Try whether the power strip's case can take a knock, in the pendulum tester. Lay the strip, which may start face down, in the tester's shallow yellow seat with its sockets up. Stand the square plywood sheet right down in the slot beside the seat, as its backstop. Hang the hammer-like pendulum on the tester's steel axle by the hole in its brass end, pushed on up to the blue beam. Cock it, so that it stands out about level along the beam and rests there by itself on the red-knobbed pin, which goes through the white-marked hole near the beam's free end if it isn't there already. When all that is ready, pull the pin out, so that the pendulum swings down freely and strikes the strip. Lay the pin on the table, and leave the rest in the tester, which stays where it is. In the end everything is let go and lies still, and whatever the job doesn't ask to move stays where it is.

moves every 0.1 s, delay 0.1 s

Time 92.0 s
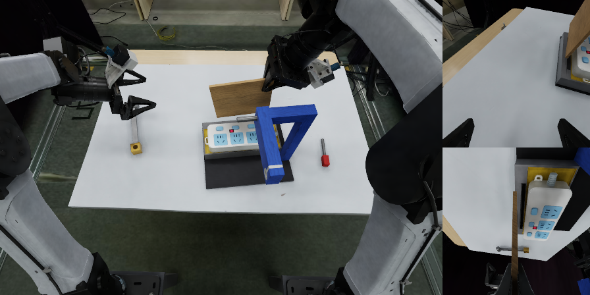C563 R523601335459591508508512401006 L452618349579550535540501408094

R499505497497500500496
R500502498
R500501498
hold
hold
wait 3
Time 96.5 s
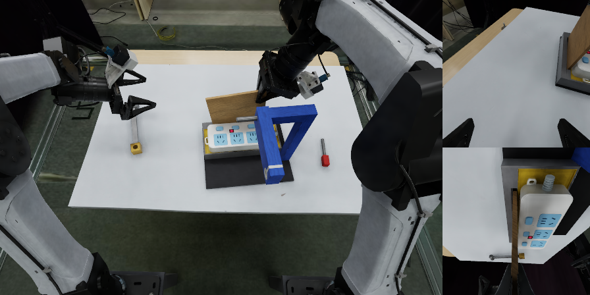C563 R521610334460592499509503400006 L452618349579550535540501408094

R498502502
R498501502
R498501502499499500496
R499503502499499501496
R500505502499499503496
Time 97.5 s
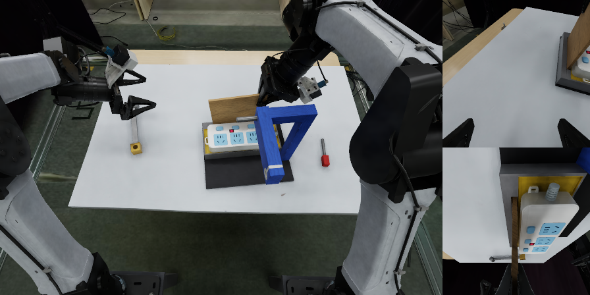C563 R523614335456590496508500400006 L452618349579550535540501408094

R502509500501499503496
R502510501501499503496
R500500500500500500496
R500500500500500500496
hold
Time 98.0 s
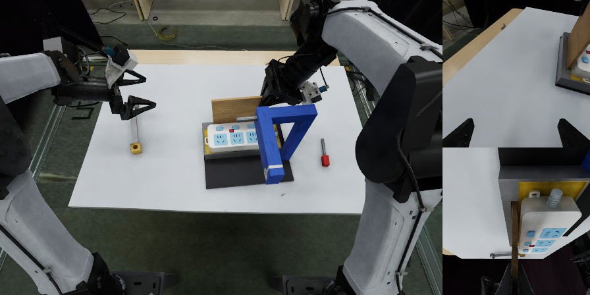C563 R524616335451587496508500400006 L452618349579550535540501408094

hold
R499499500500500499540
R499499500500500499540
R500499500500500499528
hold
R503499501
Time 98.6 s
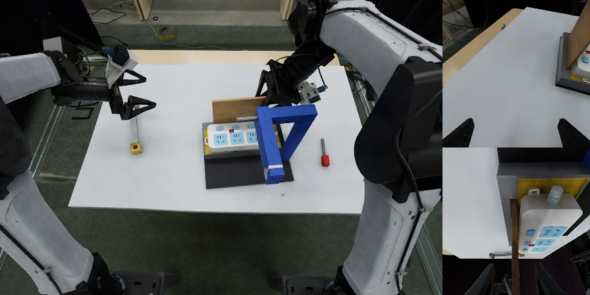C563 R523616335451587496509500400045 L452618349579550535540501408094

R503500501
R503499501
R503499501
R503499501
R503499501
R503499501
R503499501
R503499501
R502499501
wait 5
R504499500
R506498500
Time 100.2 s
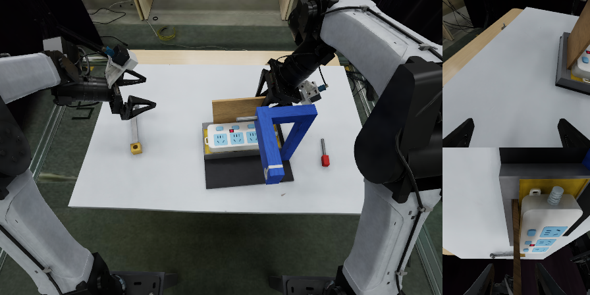C563 R523615335452588496509501400046 L452618349579550535540501408094

R511495502
R518492503
R527489504501498500500
R532488503502496499500
R536492502504493498500
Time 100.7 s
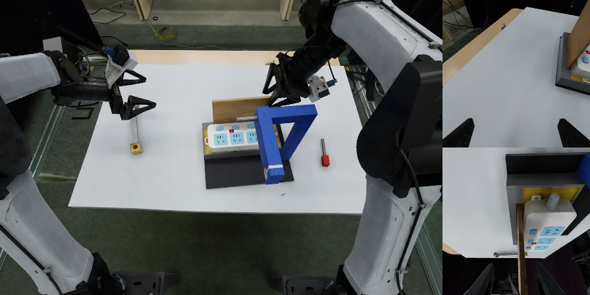C563 R529612338452588498507501400046 L452618349579550535540501408094

R537496501506489497500
R538502500509485495500
R538506501512482494500
R537510501515479492500
R536512500517477491500
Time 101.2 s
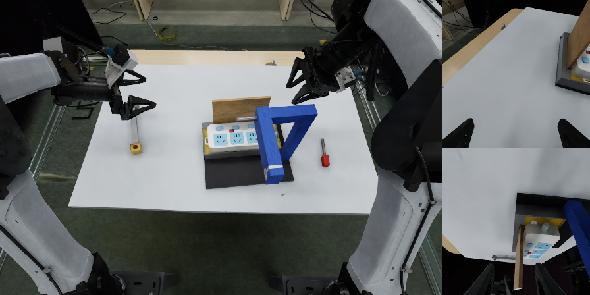C563 R544611340456590501517510402046 L452618349579550535540501408094

R534510500519475490500
R533502502523475490500
R532495503525474489500
R531494502525474488500
R529496501524474487500
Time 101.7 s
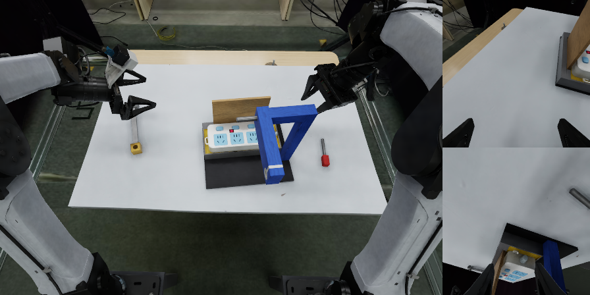C563 R556619337464593504542520412046 L452618349579550535540501408094

R527499499523475487500
R525500497523475486500
R523499496523475485500
R521498495522474484500
R519497495522474483500
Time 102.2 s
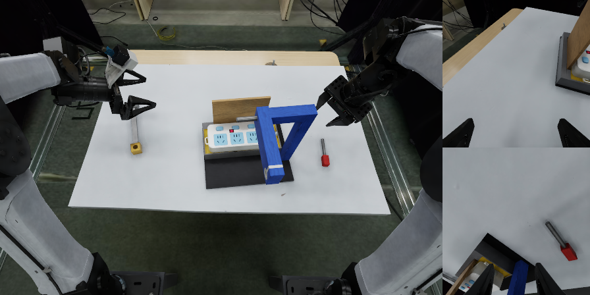C563 R565624331473596512567528431046 L452618349579550535540501408094

R517498492521475483500
R516499489520475482500
R514499486519475481500
R512499486519475481500
R509499484518476480500
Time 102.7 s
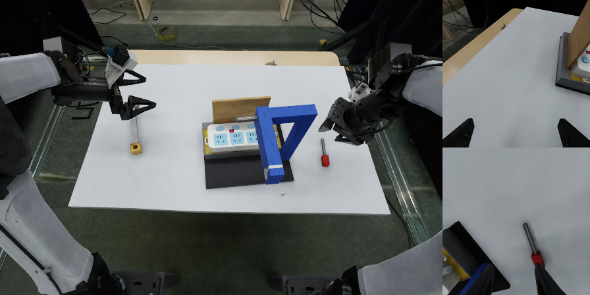C563 R569628320485597520587523457046 L452618349579550535540501408094

R507499485517478481500
R506496494515483485500
R505497498513485487500
R502498501512487489500
R500501497510488490500
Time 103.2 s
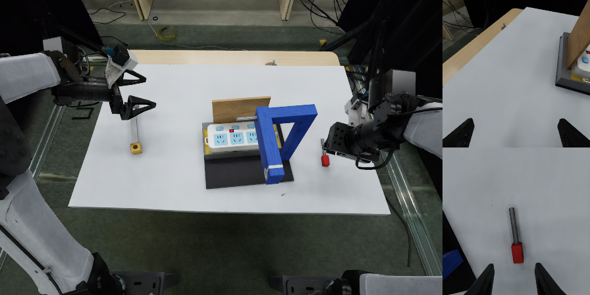C563 R571631311495596528597511477046 L452618349579550535540501408094

R499498500509491492500
R500497504509492493500
R500497505509493494500
R500499503508494494500
R499498503508494495500
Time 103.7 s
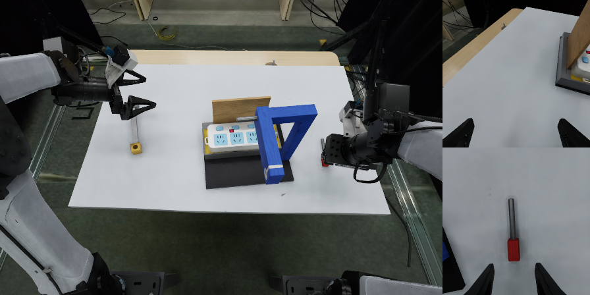C563 R570634308499595530599505485046 L452618349579550535540501408094

R499498505508495496500
R500498507508496497500
R500497508507497497500
R500496508507497498500
R499496507506497498500
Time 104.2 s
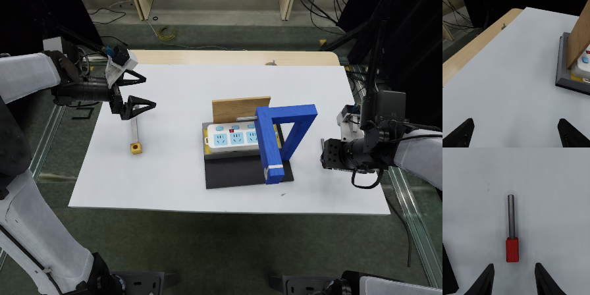C563 R571636308501595532599504487046 L452618349579550535540501408094

R499496506506497498500
R499497505505497498500
R499497504505497498500
R499497504505497498500
R498497504505497498500
R498496504505497498500
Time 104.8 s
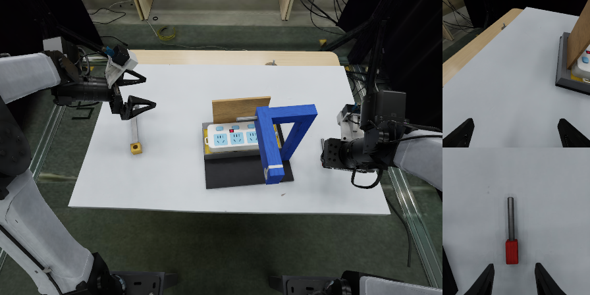C563 R571636308501594533599503487046 L452618349579550535540501408094

R498496505505497498500
R499496505505497499500
R499496505505497499500
R499496505505497499500
R499496505505497499500
R499496505505497499500
R499495504505498499500
R499495504504498499500
R499495503504498499500
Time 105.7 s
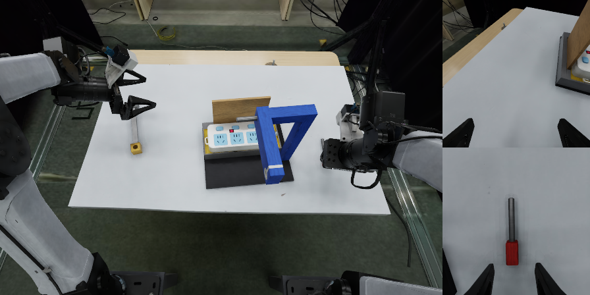C563 R571636308501594534599503488046 L452618349579550535540501408094

R499495504504498499500
R499495504504498499500
R499495504504498499500
R499495504504498499500
R499495504504498499500
R499496503504499499500
R498497502503499500500
R499499501
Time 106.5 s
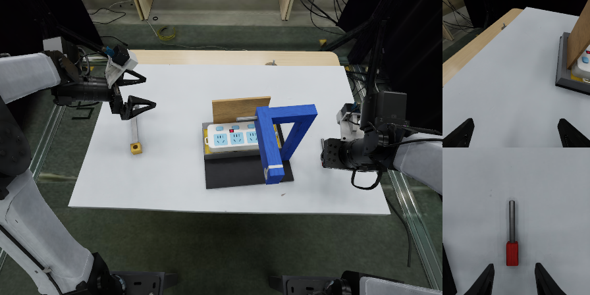C563 R571635309502593536599502489046 L452618349579550535540501408094

R499499501
hold
hold
R499503502
R499506503
R499510503
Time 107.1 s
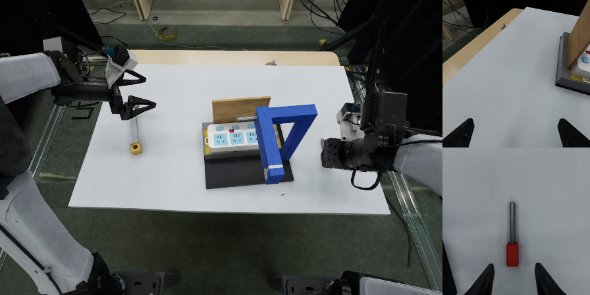C563 R571635309502593537599502490046 L452618349579550535540501408094

R498514503
R498517502500500500500
R498515501
R499513501
R500511503
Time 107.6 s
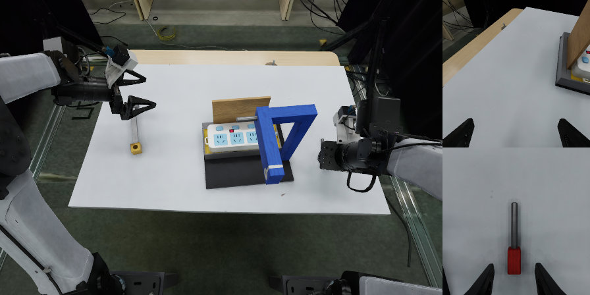C563 R570638310502592539600502490046 L452618349579550535540501408094

R500513502
R500512500
R499511499
R499509500
R499508500
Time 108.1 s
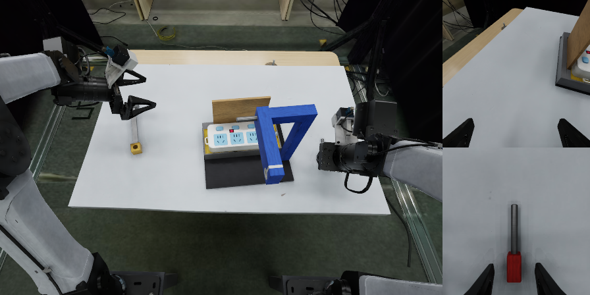C563 R570640310502592540600502491046 L452618349579550535540501408094

R499508499
R499507498
R499507498
R499507498
R499507498
R499507498
R499507498
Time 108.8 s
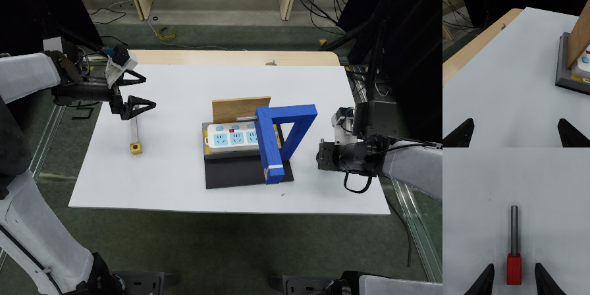C563 R570641311502592540600502491046 L452618349579550535540501408094

R499506498
R500503499
hold
hold
R500500500500501501460
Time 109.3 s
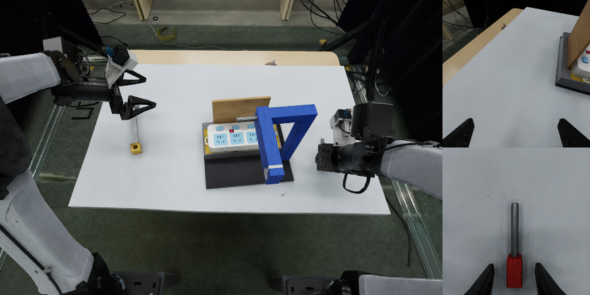C563 R570642310502592538600502491046 L452618349579550535540501408094

R500501500500501501460
R500500500500501500475
R501500499499501500486
R501500499499501500486
R500500499500501501486
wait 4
R501497499
R500495499
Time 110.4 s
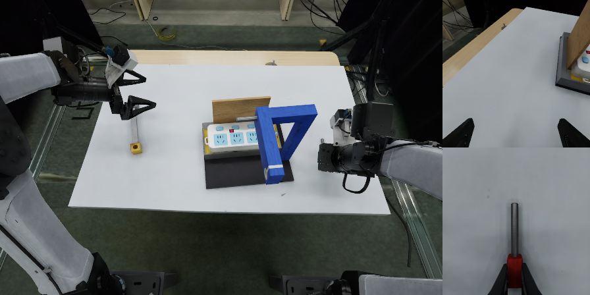C563 R570642310502592539600502490015 L452618349579550535540501408094

R500488499499500500490
R500480499
R503472498500496500490
R505464499502493499490
R506462499503487499490
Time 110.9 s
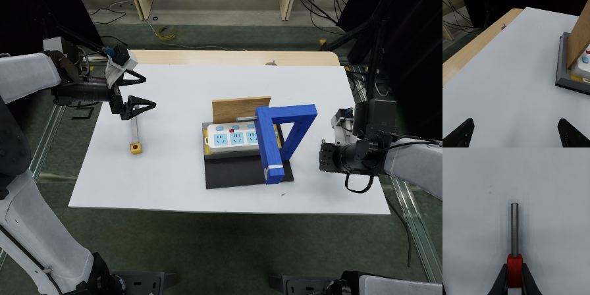C563 R570639309501593537600502491015 L452618349579550535540501408094

R507464496503482499490
R507470493502476499490
R505473490502472499490
R503473490503469499490
R500472490504467499490
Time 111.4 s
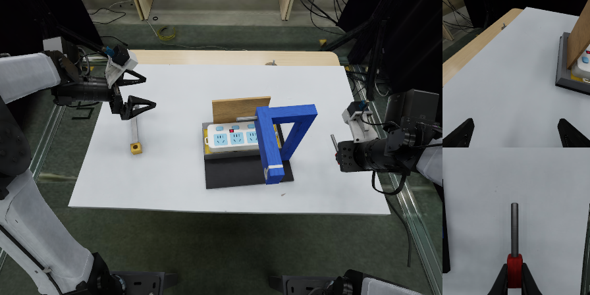C563 R574630306494592538599502510015 L452618349579550535540501408094

R497471491505466500490
R495471490505466500490
R493472490505466500490
R490472489505466500490
R488471488506466500490
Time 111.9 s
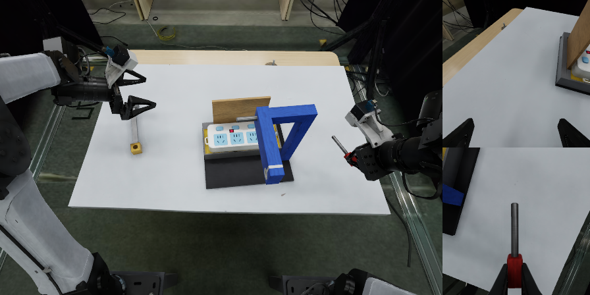C563 R576623303482591536590501543015 L452618349579550535540501408094

R486472487505466501490
R485472486505467501490
R483472485505467501490
R480473484504468502490
R478474483503468502490
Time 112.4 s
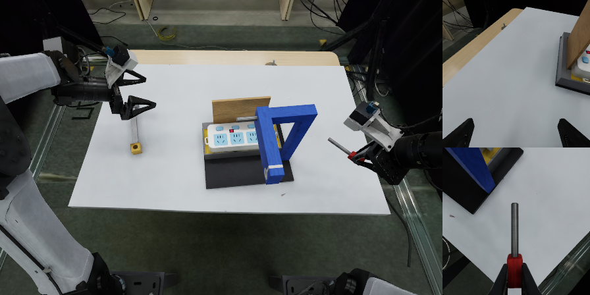C563 R574615300471590532569496573015 L452618349579550535540501408094

R476474483503468502490
R474475482503468503490
R471475481502468503490
R468475481502468503490
R466475481502469504490
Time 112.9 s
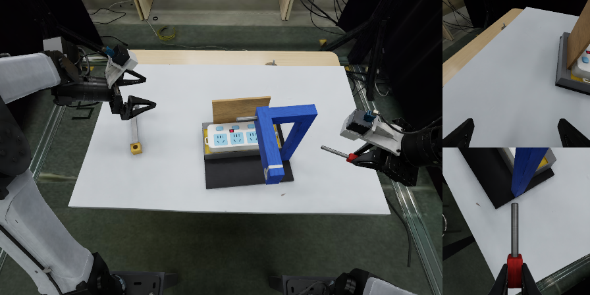C563 R568608296463590523539492592015 L452618349579550535540501408094

R466475480501469504490
R465475480501471504490
R466476481501474503490
R473481483500481504490
R476483484500485504490
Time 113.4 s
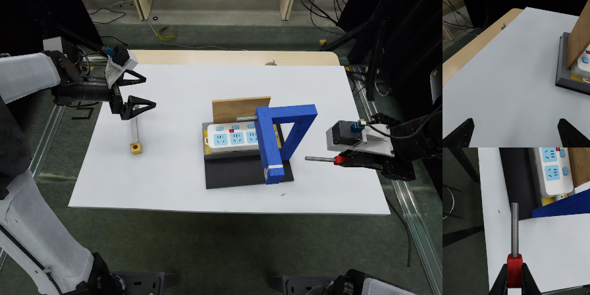C563 R558602292458590511505490599015 L452618349579550535540501408094

R479483486500488504490
R479483488500490503490
R482483489501492503490
R484484490501494503490
R485485490500495503490
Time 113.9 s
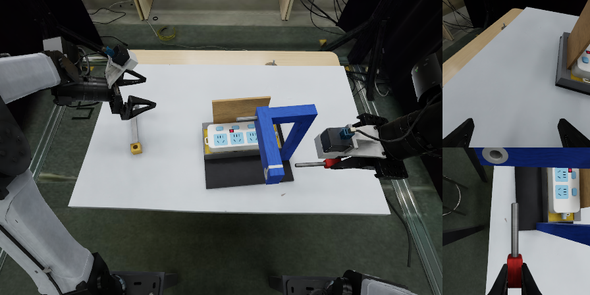C563 R552601290456590506493490599015 L452618349579550535540501408094

R485485490500496503490
R487486491500497503490
R488486491499498503490
R488487491499499504490
R489487492499500504490
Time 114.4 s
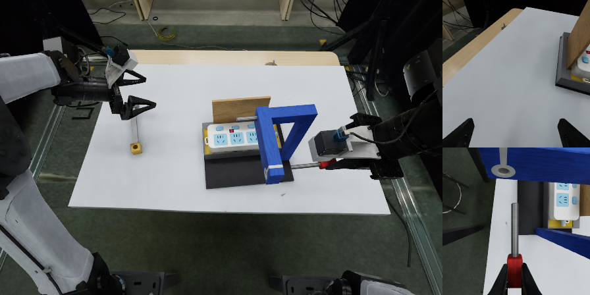C563 R549600289456590505488489599015 L452618349579550535540501408094

R491488492499500504490
R492488492499500503490
R492489492499500503490
R492488492499500503490
R493488492499500503490
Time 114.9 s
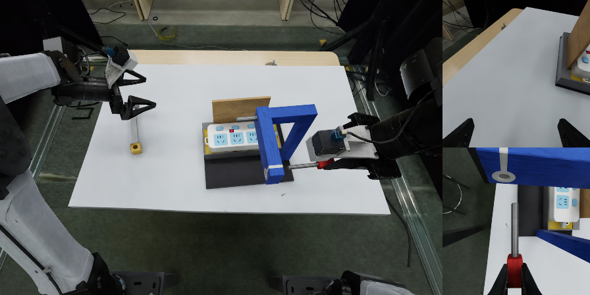C563 R548599289456590505489489599015 L452618349579550535540501408094

R494489492499500503490
R494489492499500503490
R494489492499500503490
R494489492499500503490
R494489492499500503490
R494489492499500503490
R494490493500500503490
R495493495
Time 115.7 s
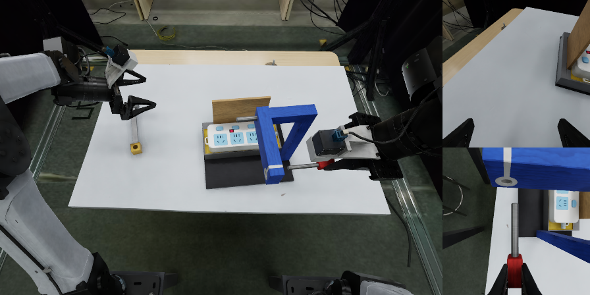C563 R548598288456589505489489599015 L452618349579550535540501408094

R497497497
R498499499
hold
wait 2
R496500499
R494501498
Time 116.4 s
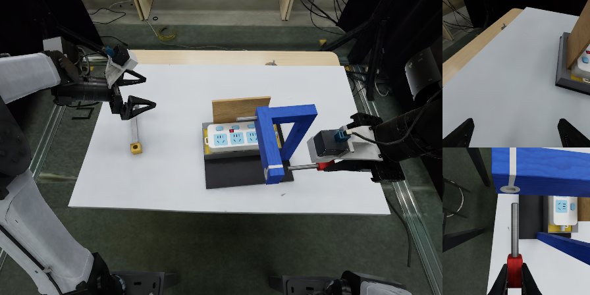C563 R547596287454589505489489599015 L452618349579550535540501408094

R493501498
R494502498
R495503498
R496504498
R498505499
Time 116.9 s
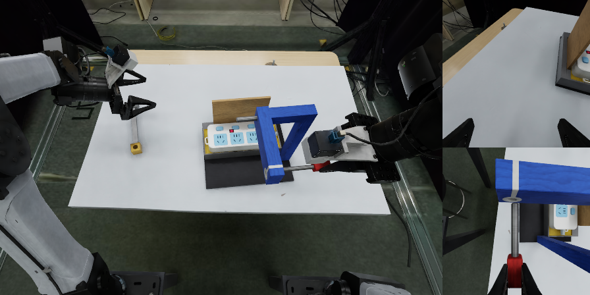C563 R544596286454589505488489599015 L452618349579550535540501408094

R499505500
R500506501
R500505501
R500506500
R500505500
R500505500
R500505501
R500505501
R500505501
R500505501
R500505501
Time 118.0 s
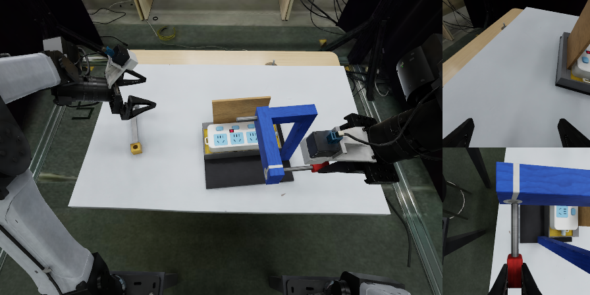C563 R544596286454589505489489599015 L452618349579550535540501408094

R500504500
R500503500
hold
hold
hold
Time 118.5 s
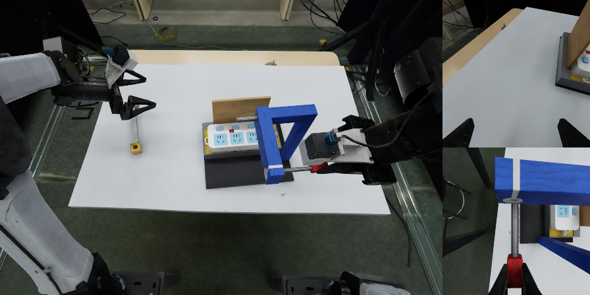C563 R544597286454589505489489599015 L452618349579550535540501408094

R499500499
R498500499499499500490
R496500498
R494501498498498500490
R493500498499499500490
R492500498500500499490
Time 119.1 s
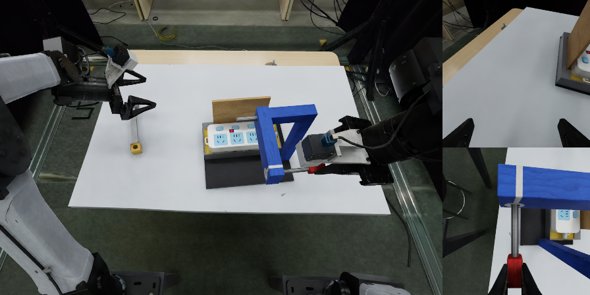C563 R542597286454589504487489599015 L452618349579550535540501408094

R494500499
R494500499501502499490
R494500499501503499490
R494500499502503499490
R494500499
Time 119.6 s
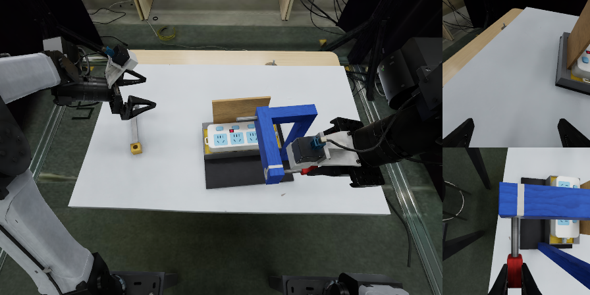C563 R539597285454589505488488598015 L452618349579550535540501408094

R494500499
R494501500
R494501500
R494500500
R494500500
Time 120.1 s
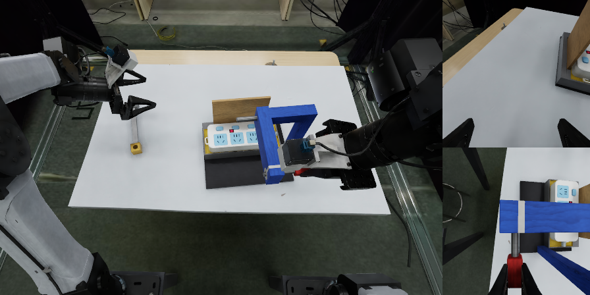C563 R536597285454589506489487599015 L452618349579550535540501408094

R494500500
R493500500
R494501500
R494501500
R494500500
